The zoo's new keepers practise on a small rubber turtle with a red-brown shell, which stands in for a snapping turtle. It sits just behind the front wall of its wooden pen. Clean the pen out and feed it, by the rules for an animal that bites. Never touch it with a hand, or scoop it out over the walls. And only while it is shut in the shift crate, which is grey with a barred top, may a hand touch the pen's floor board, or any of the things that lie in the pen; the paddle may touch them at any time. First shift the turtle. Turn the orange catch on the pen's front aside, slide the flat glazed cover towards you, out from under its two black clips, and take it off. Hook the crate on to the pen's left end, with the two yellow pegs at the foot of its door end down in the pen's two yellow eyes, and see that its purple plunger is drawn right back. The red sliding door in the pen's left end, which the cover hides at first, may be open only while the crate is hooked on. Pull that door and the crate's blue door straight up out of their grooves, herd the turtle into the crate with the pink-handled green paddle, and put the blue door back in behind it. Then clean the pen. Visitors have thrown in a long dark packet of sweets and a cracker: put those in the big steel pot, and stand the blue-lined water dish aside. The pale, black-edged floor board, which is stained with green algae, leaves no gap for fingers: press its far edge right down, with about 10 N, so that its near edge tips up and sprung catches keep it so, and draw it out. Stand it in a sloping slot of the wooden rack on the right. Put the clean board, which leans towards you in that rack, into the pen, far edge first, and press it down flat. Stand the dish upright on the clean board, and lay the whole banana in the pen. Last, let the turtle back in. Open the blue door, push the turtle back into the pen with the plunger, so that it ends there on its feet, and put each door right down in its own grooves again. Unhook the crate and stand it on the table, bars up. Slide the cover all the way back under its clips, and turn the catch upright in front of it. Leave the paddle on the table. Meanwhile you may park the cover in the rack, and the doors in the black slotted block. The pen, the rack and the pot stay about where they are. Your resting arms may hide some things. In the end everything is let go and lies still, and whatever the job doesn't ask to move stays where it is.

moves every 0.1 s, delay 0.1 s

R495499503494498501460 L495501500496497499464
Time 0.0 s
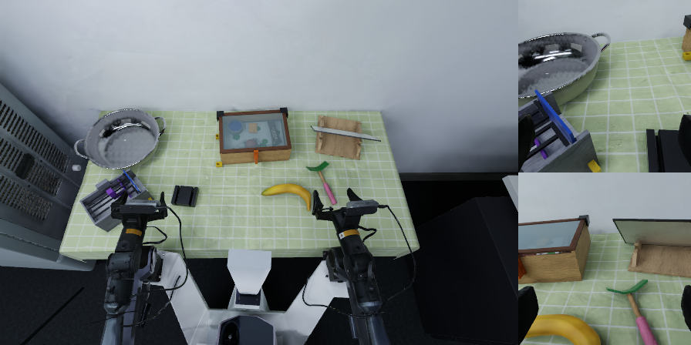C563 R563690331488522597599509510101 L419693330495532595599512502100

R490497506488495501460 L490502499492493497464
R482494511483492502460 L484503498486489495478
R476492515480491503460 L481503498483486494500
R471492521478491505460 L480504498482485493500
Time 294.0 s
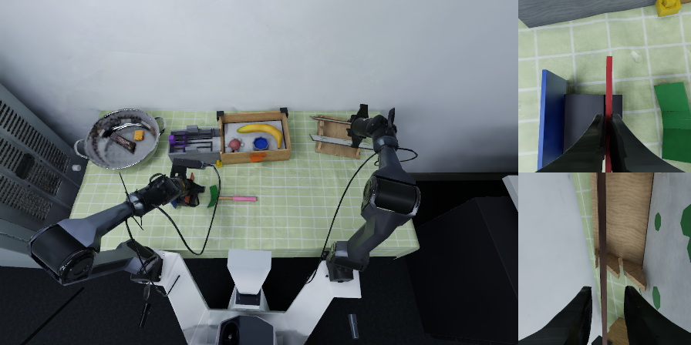C563 R588693395495577564485563423021 L448707345504589545599501489003

L524462523501491498497
L526472525500490499497
L525478527500490500497
L524481530501491500497
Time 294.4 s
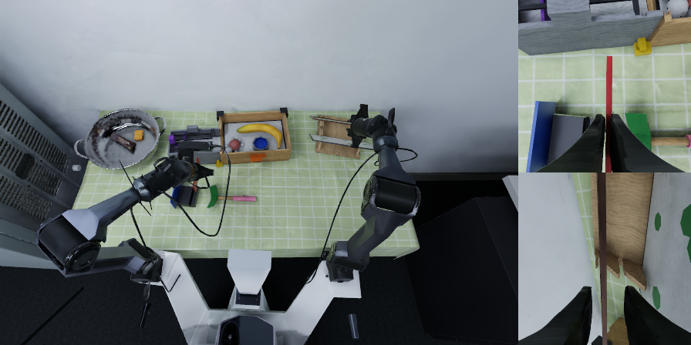C563 R588693395495577564485563423021 L457697354501589546600500499003

L522482533502492500497
L521483535502493500497
L518486537503495500497
L516489539504496500497
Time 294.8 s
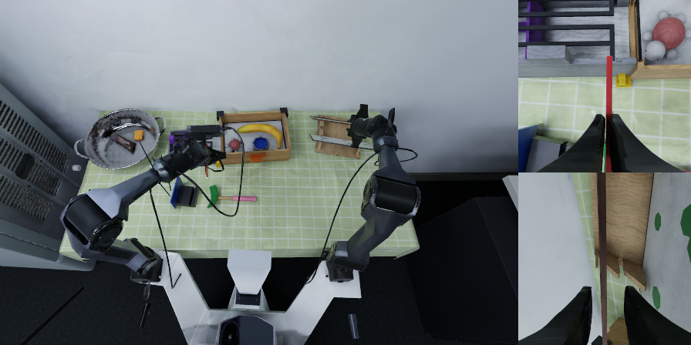C563 R588693395495577564485563423021 L465692365498588548600500506003

L513491541505497500497
L510493543506497501497
L508493544506498501497
L505494532505499500497
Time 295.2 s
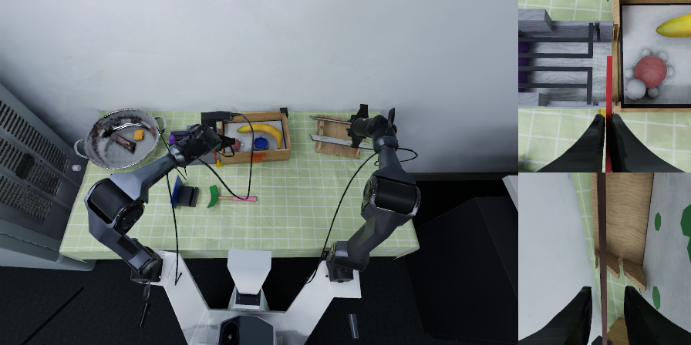C563 R588693395495577564485563423021 L470692378496586552600501508003

L503497529505499500497
L502499527504500500497
L502498524504500499497
L500501520503500499497
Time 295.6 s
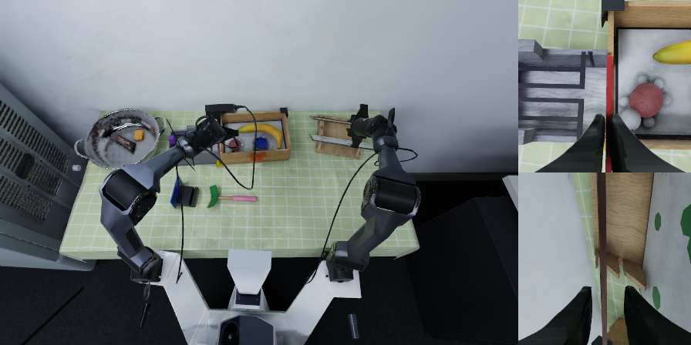C563 R588693395495577564485563423021 L471694386495584554600500509003

L500502516
L499502515
L499501513
L499500511
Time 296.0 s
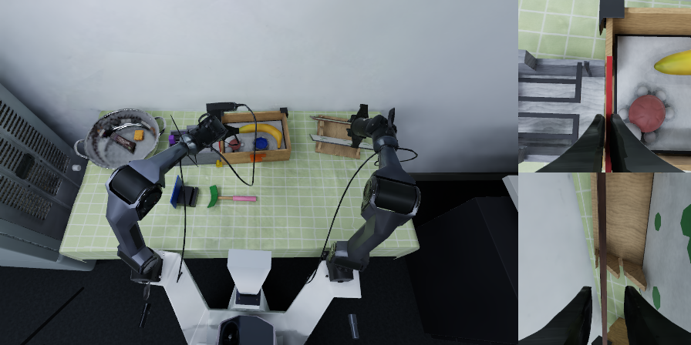C563 R588693395495577564485563423021 L471697390495584554600500509003

L500500508
L500501507
L500502506
L499502505
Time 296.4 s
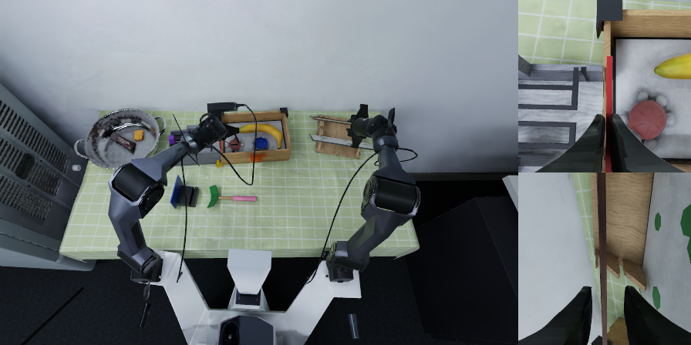C563 R588693395495577564485563423021 L472699391496584555600500508003

L498501504
L498499503
L498497503
L498497502
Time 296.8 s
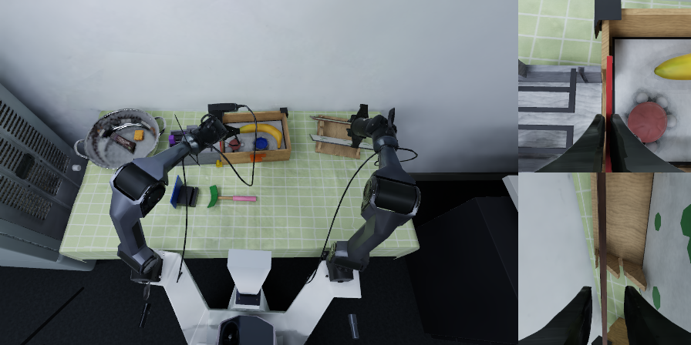C563 R588693395495577564485563423021 L472700392496584555600500508003

L498497502
L498497502
L498497502
L498497501
L499498501
L500498500
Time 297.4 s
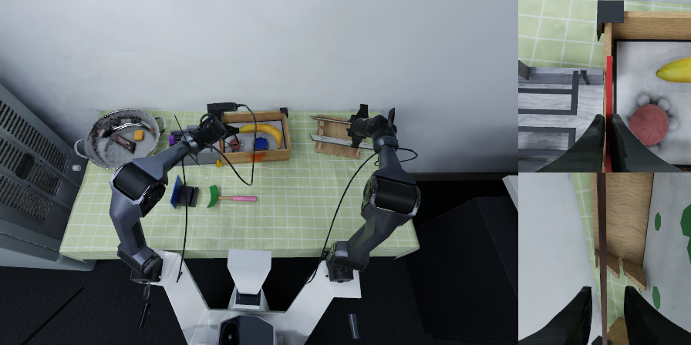C563 R588693395495577564485563423021 L471700392495583555600500509003

L500498500
hold
hold
hold
L500498501
L499498501
L499498501
L500498501
L501498501
L501498501
L501498501
L501498500
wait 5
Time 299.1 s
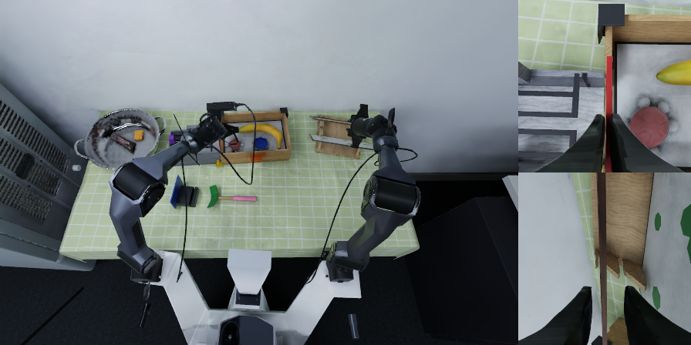C563 R588693395495577564485563423021 L471699393496583556600500508003

hold
L500504500
L500508500498500501497
L500508500
L500510500
L499514499497500502497
L499516499497500502497
L499517499497500502497
L499518499496500502497
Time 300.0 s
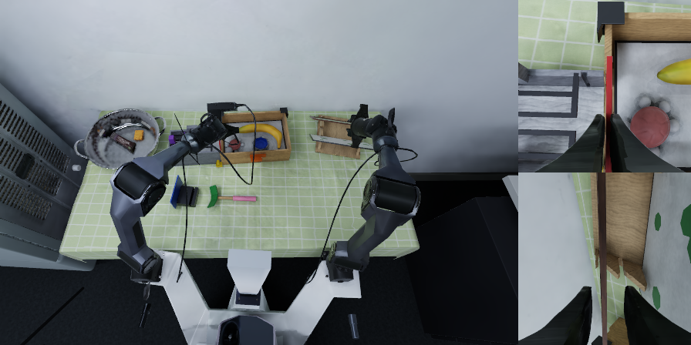C563 R588693395495577564485563423021 L471700393495583555600500508003

L499518499496500502497
L499516499497500502497
L499512499
L499510499
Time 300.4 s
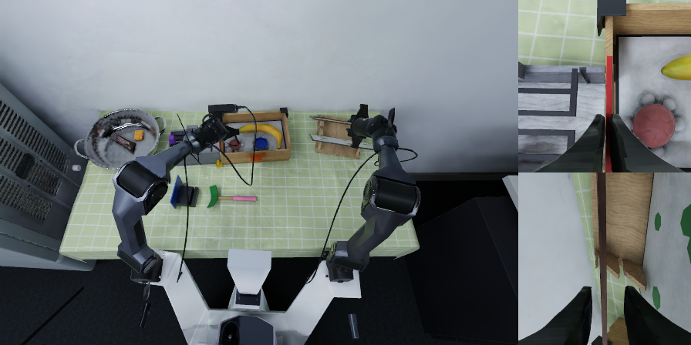C563 R588693395495577564485563423021 L471703393494584553600502508003

L499509499
L499509499
L499508499
L499507499
L499505499
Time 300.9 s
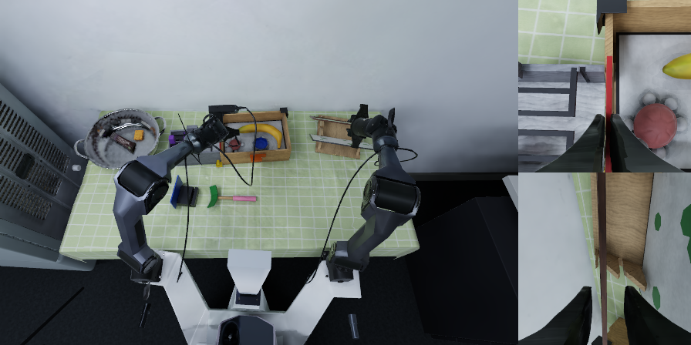C563 R588693395495577564485563423021 L471704393494585553600502508003

L499503499
L499502499
L499502499
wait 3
L500505501496500499497
L500509504493500497497
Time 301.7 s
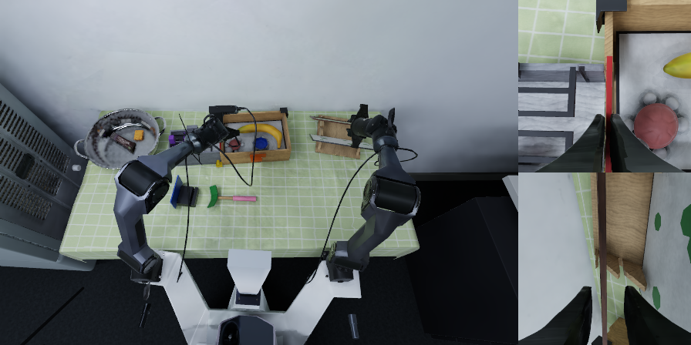C563 R588693395495577564485563423021 L471705393494585552600502508003

L500510504493500497497
L501506504496500497497
L502505503
L502505503
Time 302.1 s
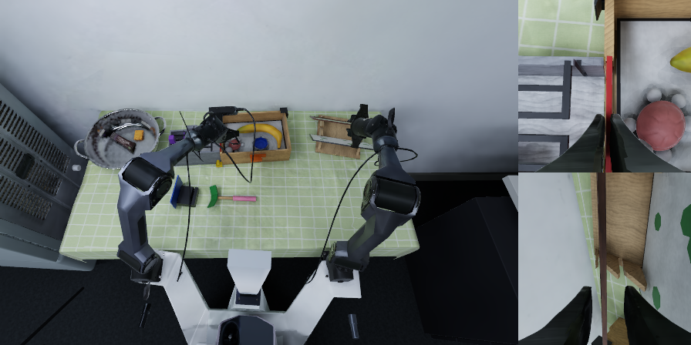C563 R588693395495577564485563423021 L471709393496588547600501508003

L501506502
L501506502
L501506502
L501506502
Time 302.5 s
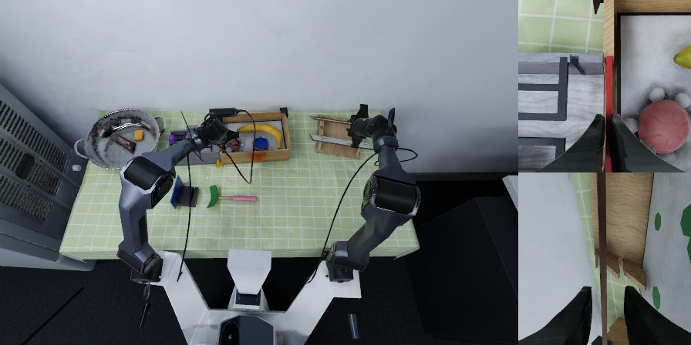C563 R588693395495577564485563423021 L471712393496589546600501507003

L501506502
L501503502
L501501502
hold
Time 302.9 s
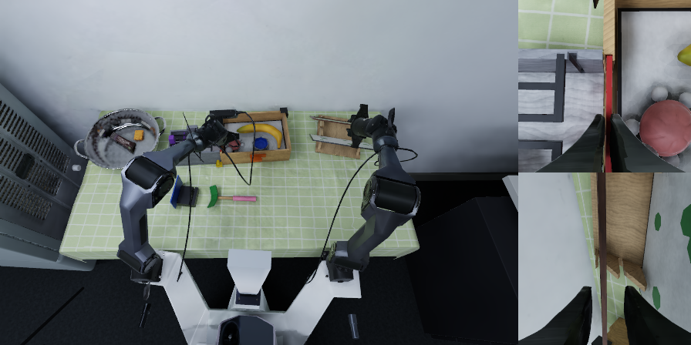C563 R588693395495577564485563423021 L471714393496589546600500508003

hold
hold
hold
hold
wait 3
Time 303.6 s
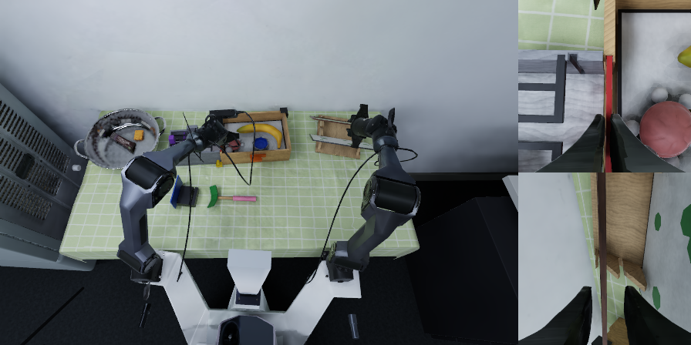C563 R588693395495577564485563423021 L471713394496589546600500508003

hold
L501500500500500499514
L501499501500500499511
L501498501500500499507
L500494501
L500476500
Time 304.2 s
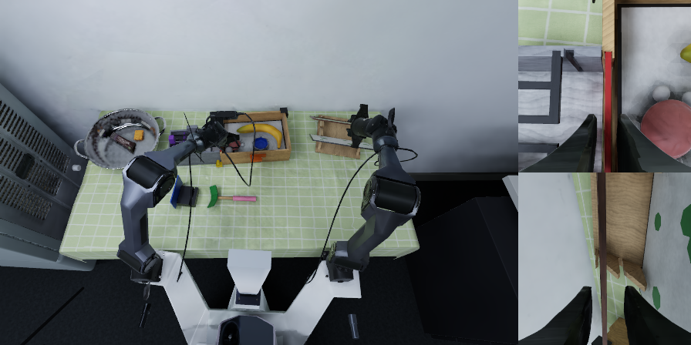C563 R588693395495577564485563423021 L471715394496589546600500508014

L500461500
L498452498
L496447495
L490458486501501499512
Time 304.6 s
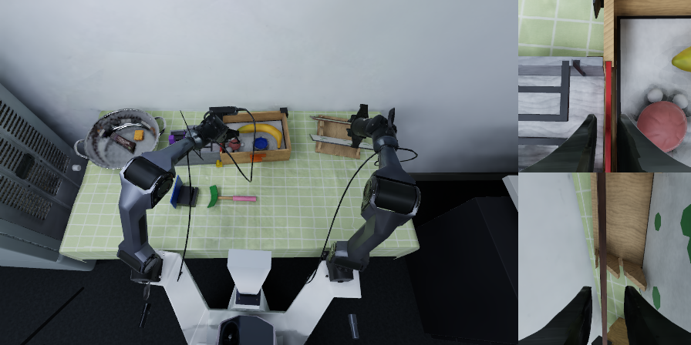C563 R588693395495577564485563423021 L471706394496589546600501508014

L484468477500502499512
L478479469500503499507
L475485464500504500500
L475487463501504499500
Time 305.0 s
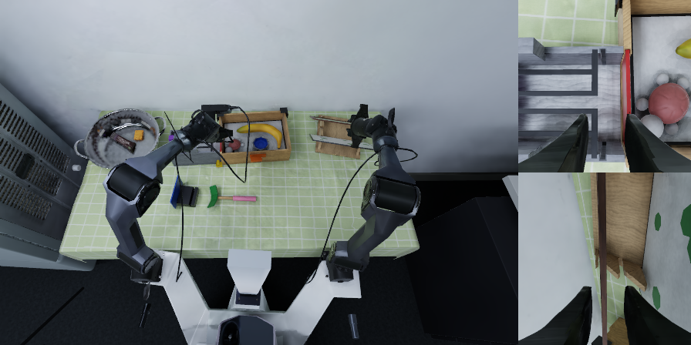C563 R588693395495577564485563423021 L464701385496589545600502505025

L485487477502503498500
L485489477502503498500
L482492474502504498500
L477494467501504498500
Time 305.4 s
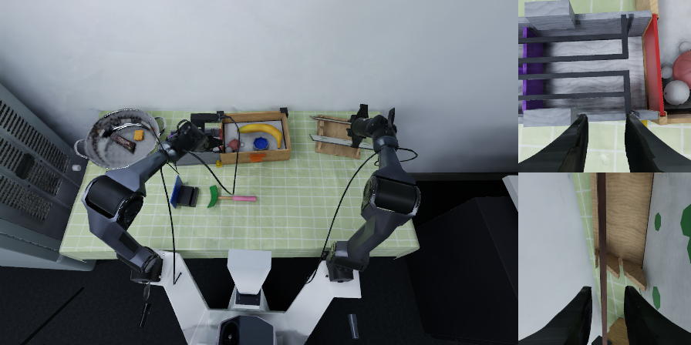C563 R588693395495577564485563423021 L457700376498589545600502501025

L483493475501503498500
L483494475502503498500
L482497472502504498500
L478499467502504498500
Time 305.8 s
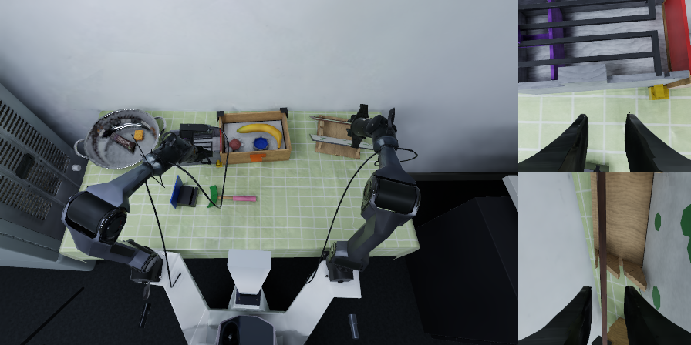C563 R588693395495577564485563423021 L449701366499589545600502498025

L484498475502503498500
L484499476502503498500
L483500475502504499500
L482502473502504499500
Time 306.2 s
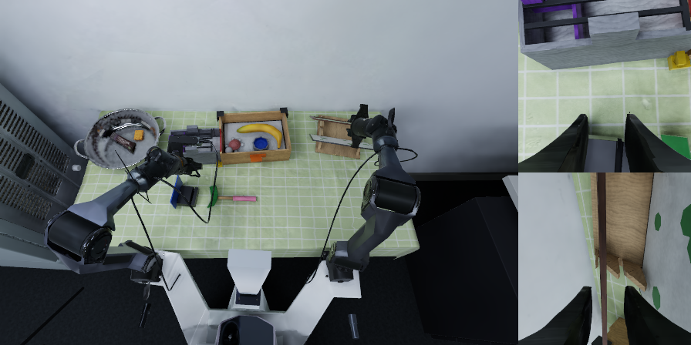C563 R588693395495577564485563423021 L442704357501589545600501494025

L485501476501504499500
L491498486502502498500
L494497489502502498500
L494497490502502498500
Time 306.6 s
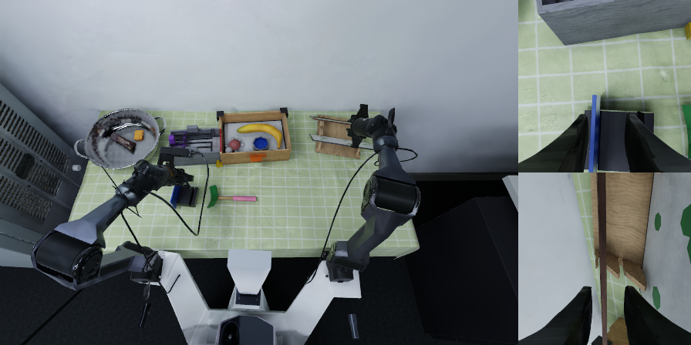C563 R588693395495577564485563423021 L438706350502590544600502491025

L494497490502502498500
L495497492
L497496493
L498495494
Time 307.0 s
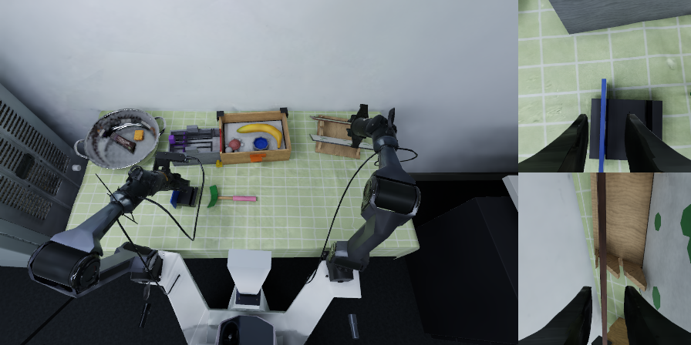C563 R588693395495577564485563423021 L435708347503590544599501490025

L498495494
L497496495
L498496496502501499500
L500495498
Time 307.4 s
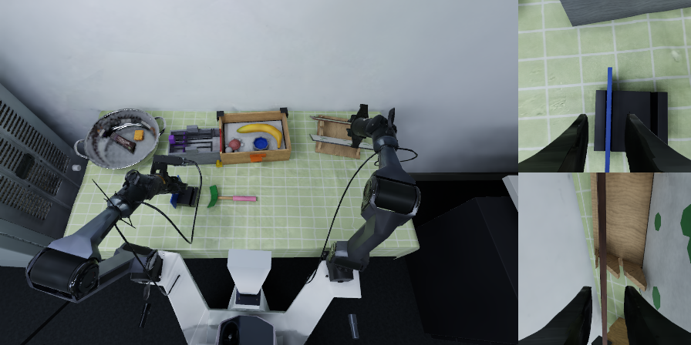C563 R588693395495577564485563423021 L433708345503590544599501490025

L501493500
L502493501
L502493501
L502493501
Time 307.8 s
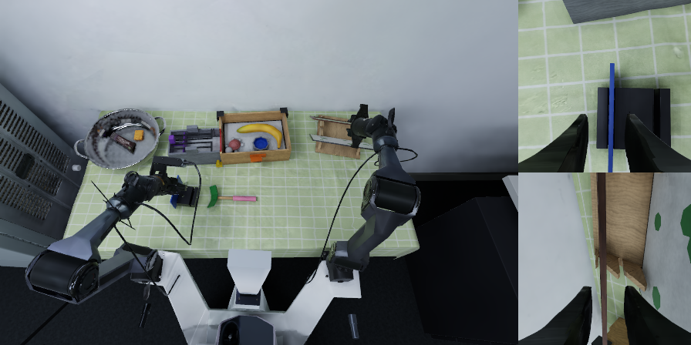C563 R588693395495577564485563423021 L433708344503590544599502489025

L502493501
L502494501
L501496501
L501497501
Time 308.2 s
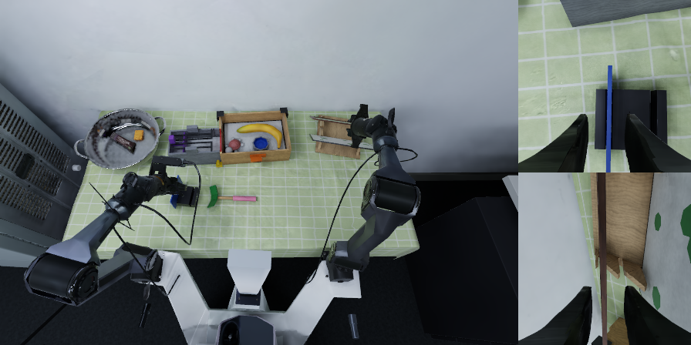C563 R588693395495577564485563423021 L434707344505589545599500489025

L501498501
hold
hold
hold
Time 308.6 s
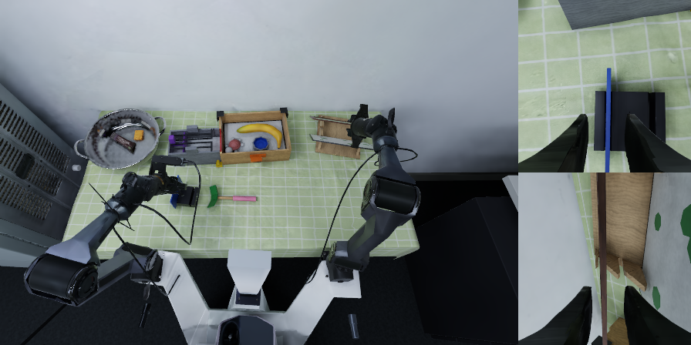C563 R588693395495577564485563423021 L434707345505589546599500489025

hold
hold
L500508500
L499515500500501500500
L499518500
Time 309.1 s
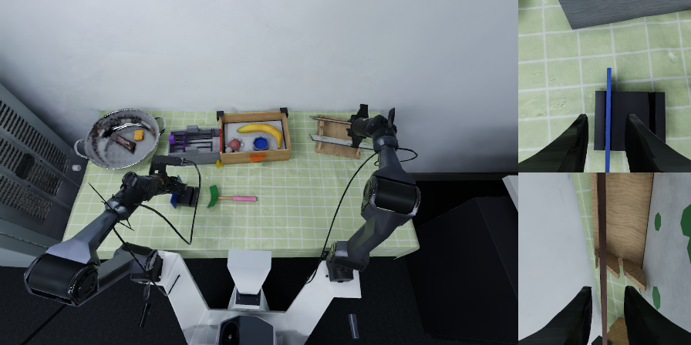C563 R588693395495577564485563423021 L434707345505589546599500489025

L500519500
L500518500
L500517500
L500515499
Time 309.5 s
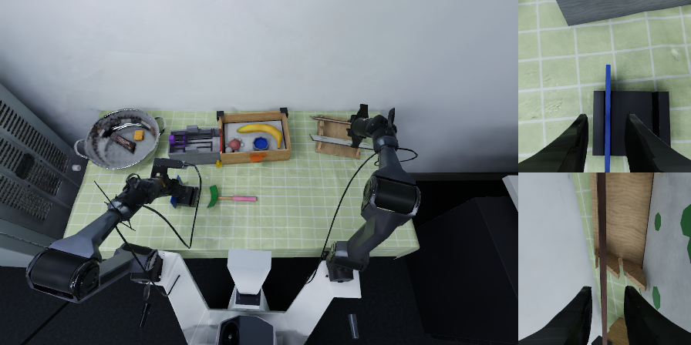C563 R588693395495577564485563423021 L434712345506588546599500488025

L500514499
L499514499
L499514499
L499511499
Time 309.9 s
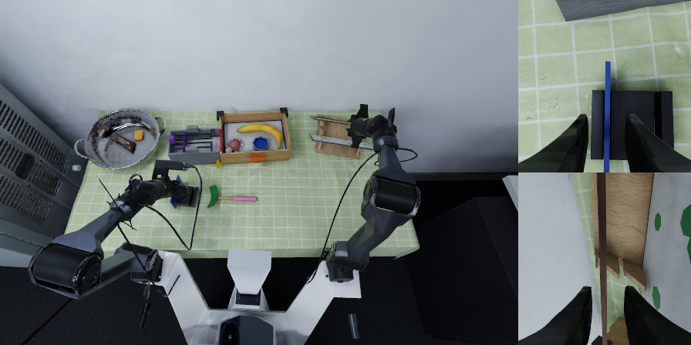C563 R588693395495577564485563423021 L434714345506588546599499488025

L499509499
L499507499
L499507499
L499507498
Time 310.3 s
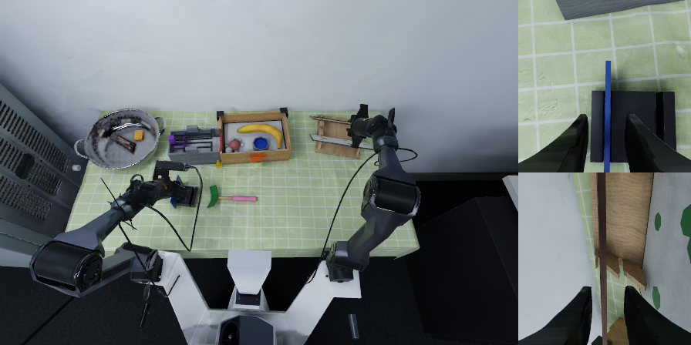C563 R588693395495577564485563423021 L434715345506588547599499489025

L499506498
L499505498
L500503499
hold
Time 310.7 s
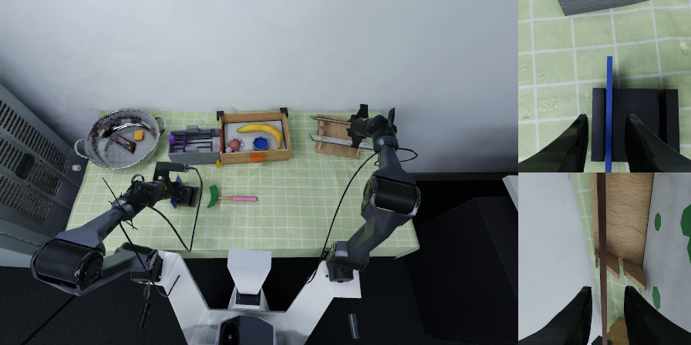C563 R588693395495577564485563423021 L434716345505589546599500489025

hold
hold
hold
L500500500500501500474
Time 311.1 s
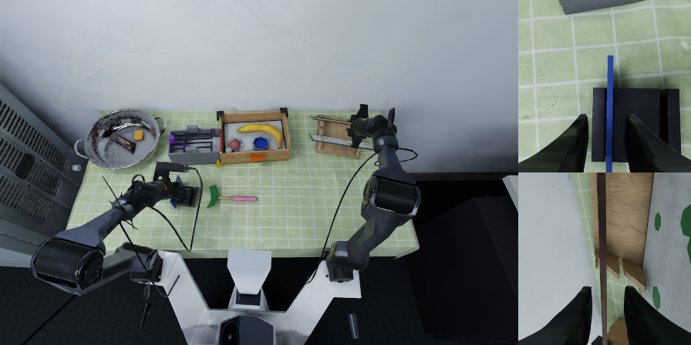C563 R588693395495577564485563423021 L434716345505589546599500489025

L500500500500501500474
L500500500500500500488
hold
hold
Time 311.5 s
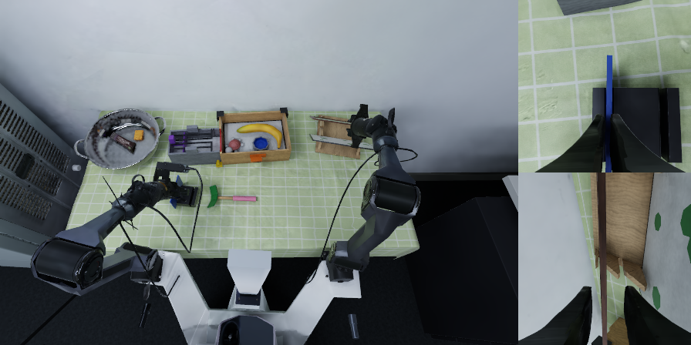C563 R588693395495577564485563423021 L434716345505589546599500488003

hold
L500484500
L499469500
L501453501
L504444502
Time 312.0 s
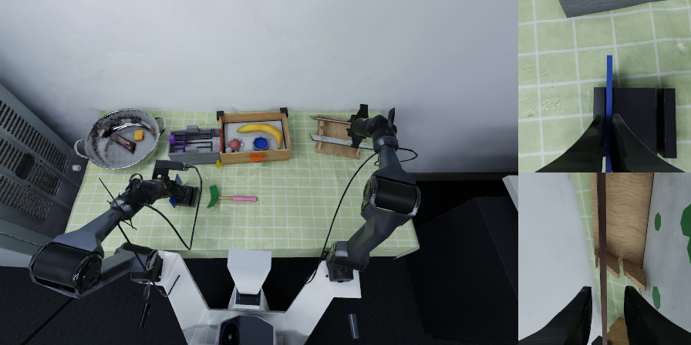C563 R588693395495577564485563423021 L434710345505589545599500488003

L514448508500497499497
L523455514500495499497
L530465519501492499497
L530474522500491500497
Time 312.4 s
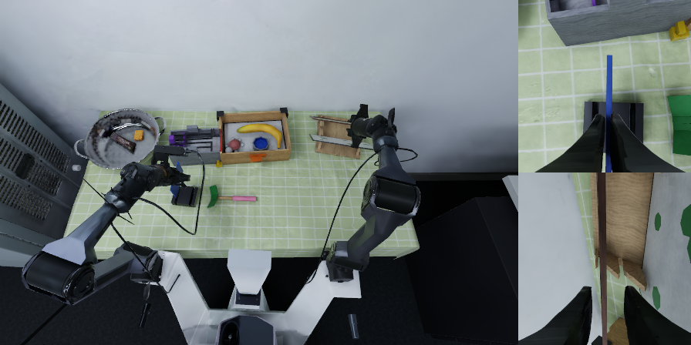C563 R588693395495577564485563423021 L441695349505589546600498492003

L530479523500491501497
L520485516500494501497
L519486518501494501497
L520485523502494501497
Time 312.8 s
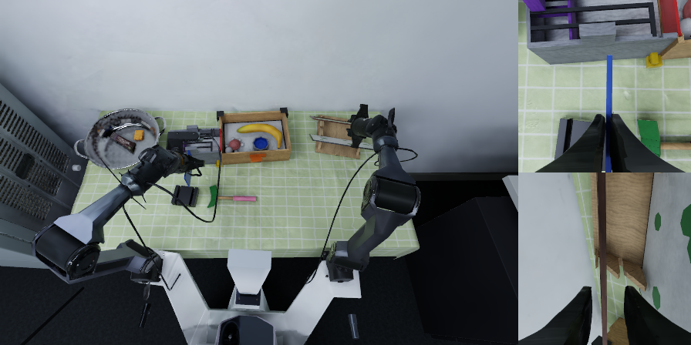C563 R588693395495577564485563423021 L450691356501589546600499499003

L525483528502493501497
L518486521502495501497
L514488524503496501497
L513490530504497501497
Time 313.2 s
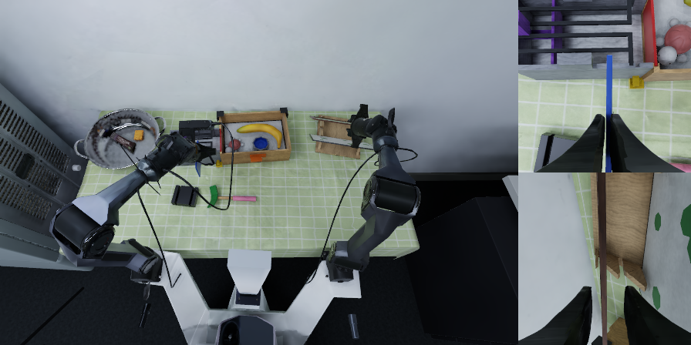C563 R588693395495577564485563423021 L457688364499588547600499505003

L515489538505497501497
L511490528504498501497
L508491530505499501497
L507492535506499501497
